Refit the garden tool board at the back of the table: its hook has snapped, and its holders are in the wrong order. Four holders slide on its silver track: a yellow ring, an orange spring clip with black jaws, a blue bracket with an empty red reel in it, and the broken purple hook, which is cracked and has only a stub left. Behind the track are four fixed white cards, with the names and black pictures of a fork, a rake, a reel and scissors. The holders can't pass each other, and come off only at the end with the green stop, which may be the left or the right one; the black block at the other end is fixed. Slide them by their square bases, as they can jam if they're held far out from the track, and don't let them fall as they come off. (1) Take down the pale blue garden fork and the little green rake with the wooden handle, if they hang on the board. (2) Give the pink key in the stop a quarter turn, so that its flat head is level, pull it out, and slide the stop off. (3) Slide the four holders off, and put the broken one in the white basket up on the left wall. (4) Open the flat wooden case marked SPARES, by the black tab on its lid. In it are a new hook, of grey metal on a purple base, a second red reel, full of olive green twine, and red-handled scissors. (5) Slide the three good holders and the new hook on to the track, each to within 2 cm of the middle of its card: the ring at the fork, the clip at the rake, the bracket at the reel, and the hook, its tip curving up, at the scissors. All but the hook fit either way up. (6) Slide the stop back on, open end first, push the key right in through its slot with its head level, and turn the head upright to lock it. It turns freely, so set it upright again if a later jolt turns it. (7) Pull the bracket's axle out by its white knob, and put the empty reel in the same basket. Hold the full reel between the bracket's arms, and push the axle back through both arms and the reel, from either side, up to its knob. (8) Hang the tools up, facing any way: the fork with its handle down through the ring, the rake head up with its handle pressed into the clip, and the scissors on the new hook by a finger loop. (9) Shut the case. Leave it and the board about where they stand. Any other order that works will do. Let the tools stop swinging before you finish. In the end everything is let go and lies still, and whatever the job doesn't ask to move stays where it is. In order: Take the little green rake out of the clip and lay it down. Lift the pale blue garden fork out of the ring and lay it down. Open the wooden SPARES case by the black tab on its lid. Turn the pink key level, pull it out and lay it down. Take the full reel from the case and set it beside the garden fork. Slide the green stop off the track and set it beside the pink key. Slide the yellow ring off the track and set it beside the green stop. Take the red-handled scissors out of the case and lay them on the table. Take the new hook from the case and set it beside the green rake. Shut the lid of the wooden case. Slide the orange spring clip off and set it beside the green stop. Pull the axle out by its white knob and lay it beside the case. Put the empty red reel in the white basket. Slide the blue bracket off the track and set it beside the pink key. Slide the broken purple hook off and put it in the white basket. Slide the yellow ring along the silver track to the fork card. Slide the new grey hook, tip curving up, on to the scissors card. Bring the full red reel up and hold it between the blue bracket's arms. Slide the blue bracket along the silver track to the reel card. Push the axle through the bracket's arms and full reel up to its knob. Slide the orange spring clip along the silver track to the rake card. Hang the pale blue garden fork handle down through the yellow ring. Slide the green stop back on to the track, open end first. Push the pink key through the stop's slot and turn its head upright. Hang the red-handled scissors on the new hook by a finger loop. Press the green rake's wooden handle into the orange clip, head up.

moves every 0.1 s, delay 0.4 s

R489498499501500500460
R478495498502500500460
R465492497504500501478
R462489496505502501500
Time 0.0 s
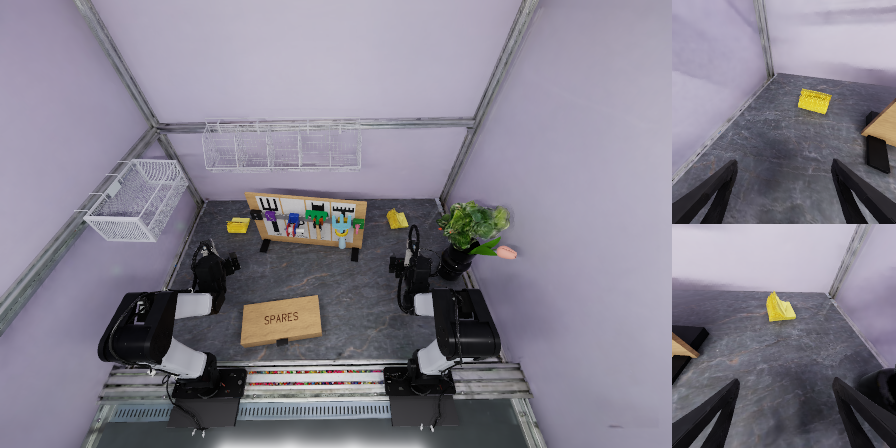C551 R562709375516540590599494485093 L388703375461537584591505540094

R464485496506505501500
R479485498506506501500
R480482499507507502500
R477480500508507502500
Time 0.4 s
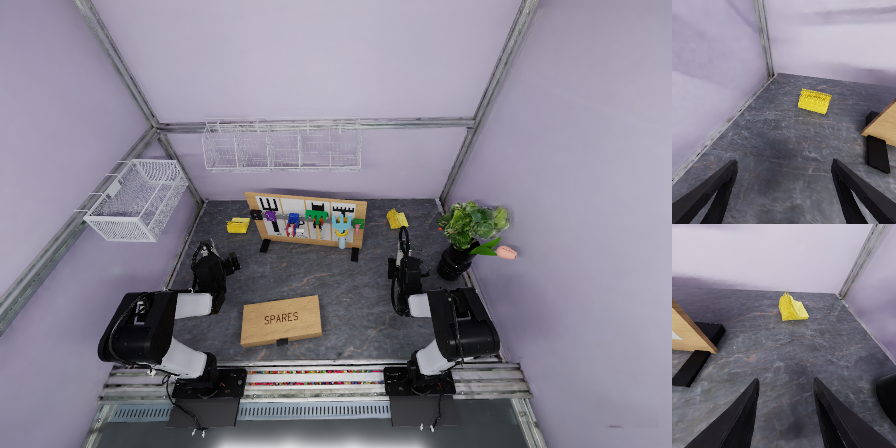C551 R552709375512540591599494490053 L388703375461537584591505540094

R467478500509507502500
R474479503508506502500
R477482503507507502500
R476485502506507502500
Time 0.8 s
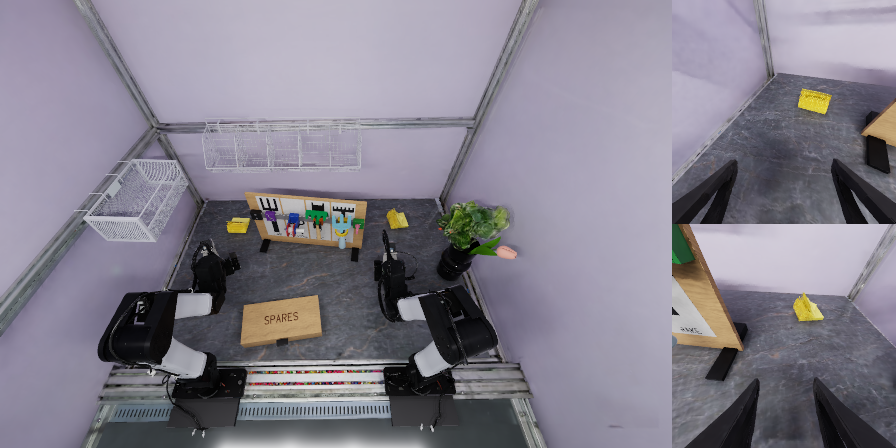C551 R541708373511538592599494490053 L388703375461537584591505540094

R467485501506507502500
R474487501505505502500
R477487501505506502500
R475488500505507501500
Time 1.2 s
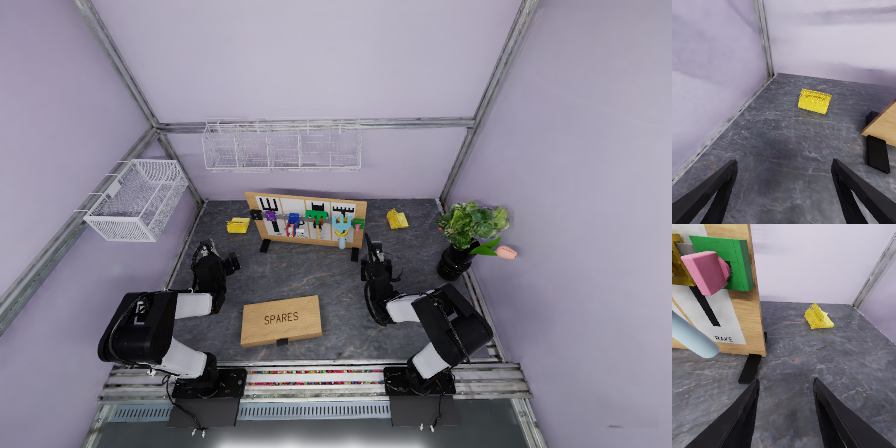C551 R530704372511532594599495490053 L388703375461537584591505540094

R466488500505506501500
R472489499504505501500
R476489500505506501500
R475490502506507501500
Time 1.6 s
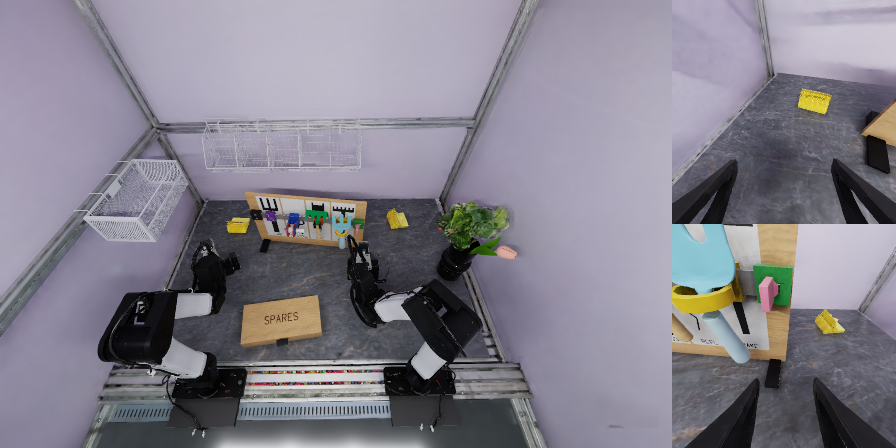C551 R518701372511528595599497489053 L388703375461537584591505540094

R466489503508506501500
R472489502507504501500
R474486504509505502500
R472483507510505503500
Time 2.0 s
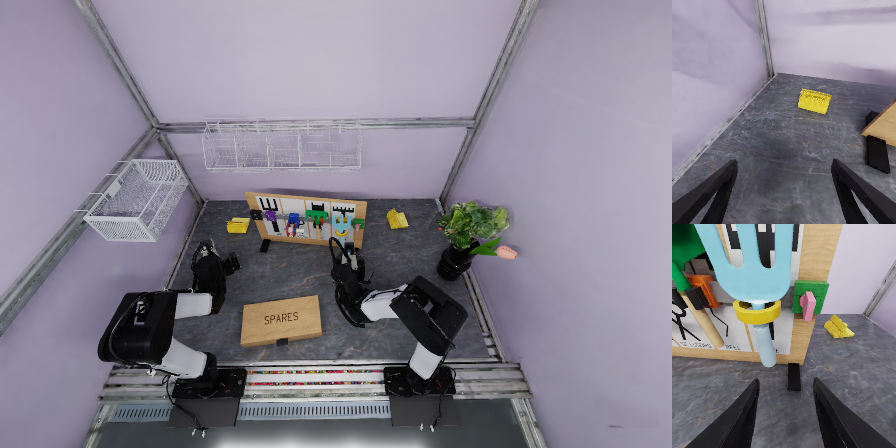C551 R507698372512524596599498488053 L388703375461537584591505540094

R462483508512505502500
R470485505510504502500
R475485506509504502500
R480485508509504502500
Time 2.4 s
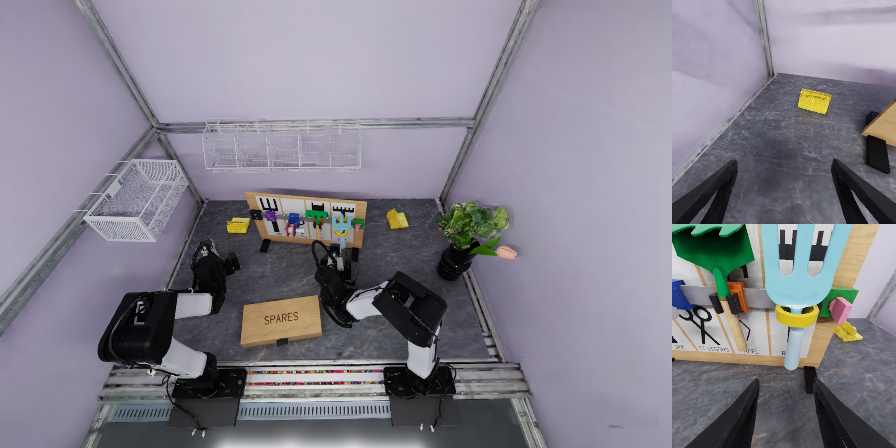C551 R496697373513518597599499487053 L388703375461537584591505540094

R478486510509504502500
R479489507507503501500
R483491505506502500500
R489491503505502501500
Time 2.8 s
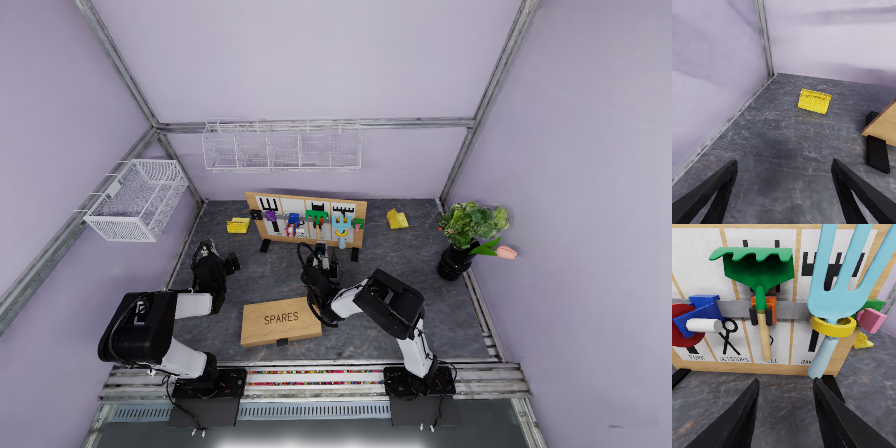C551 R486695376514510599599501486053 L388703375461537584591505540094

R494493505504502501500
R497495507502502500500
R498496509
R499497510
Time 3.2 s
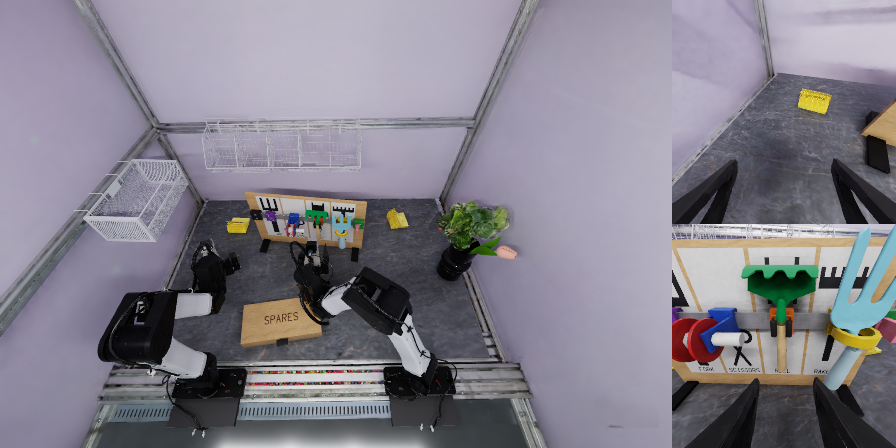C551 R479693379515504599599503485053 L388703375461537584591505540094

R499499511
R500500512
R499501509
R498501506
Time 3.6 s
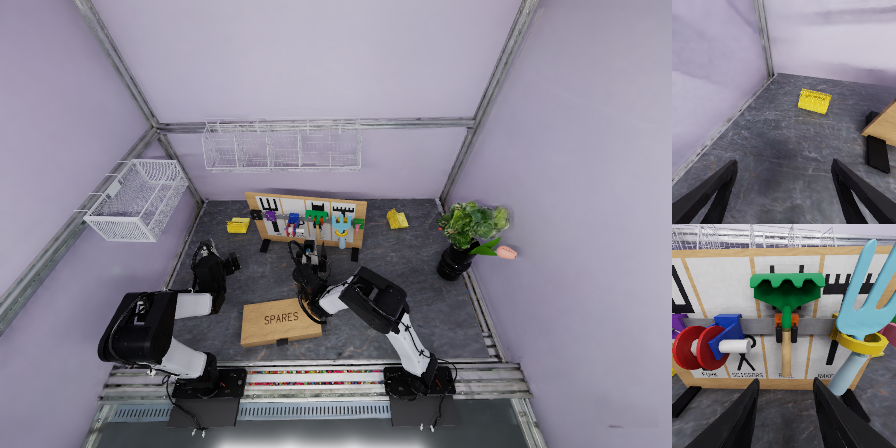C551 R478692381515502599599504485053 L388703375461537584591505540094

R497502503
R497502503
R497502503
R497502503
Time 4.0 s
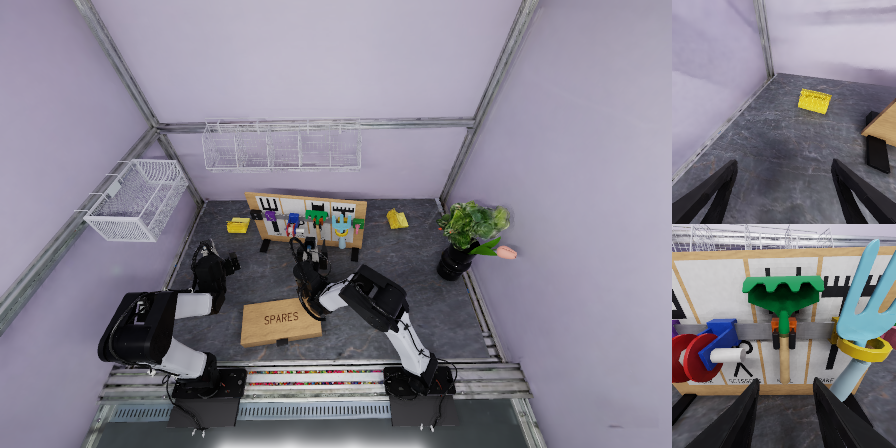C551 R479691383517501599599504483053 L388703375461537584591505540094

R498502503
R499502502
hold
hold
hold
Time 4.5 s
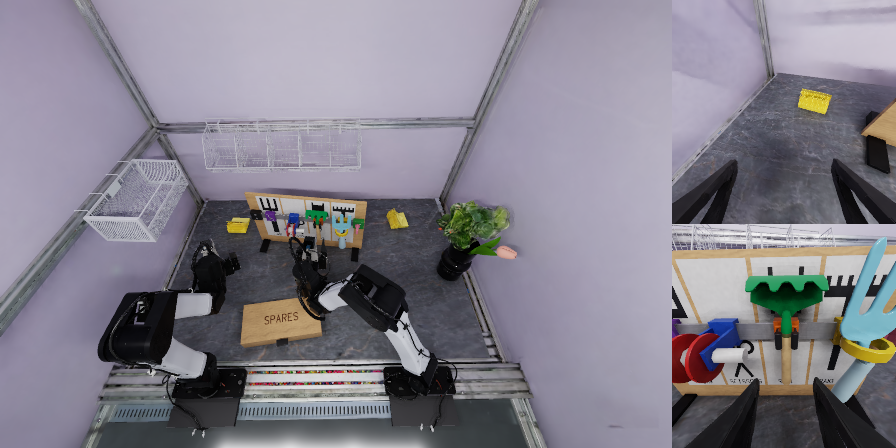C551 R478691383516501599599504484053 L388703375461537584591505540094

hold
R502499509
R503499516
R503500519
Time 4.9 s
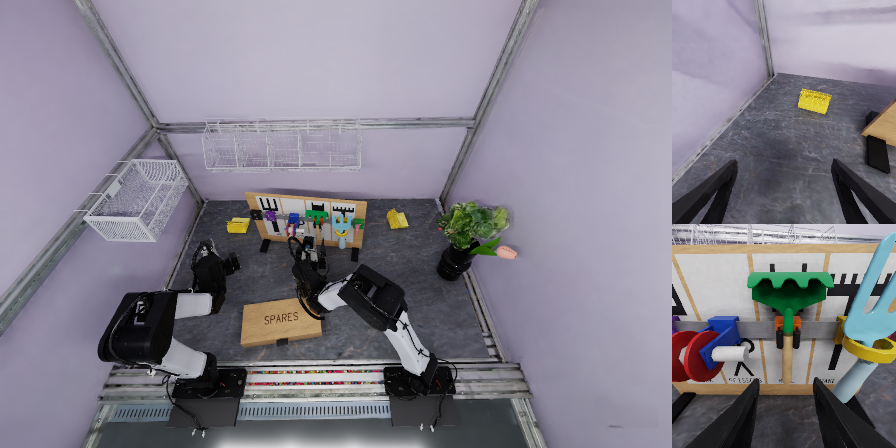C551 R478692384516502599599503484053 L388703375461537584591505540094

R502501513
R500502509
R499501508
R499500509
R500500509
